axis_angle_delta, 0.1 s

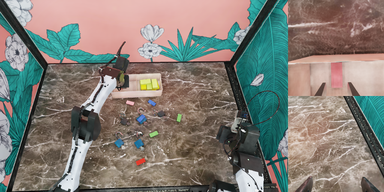R 257 -384 138, 71 -23 -67, -30 -95 0, 68. L 568 112 44, 42 1 -91, 1 -100 -1, 29. Camera -10 3 920, 49 -2 -87, -3 -100 0

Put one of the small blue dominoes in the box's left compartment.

right position: 0.0 0.0 0.0; rotation: -0.58 -0.57 -0.58 0.1
left position: -0.4 -0.1 1.2; rotation: -0.67 -0.74 -0.01 0.6; gripper: 2.9
